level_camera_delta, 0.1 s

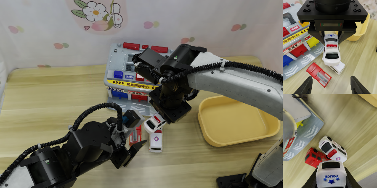R 69 627 273, -5 100 -4, 61 0 -79, 38. L -17 593 205, 66 53 53, 62 1 -78, 63. Camera 752, 0 88 48, 100 0 0

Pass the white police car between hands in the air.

R502500501501500499462 L500500500500500500499
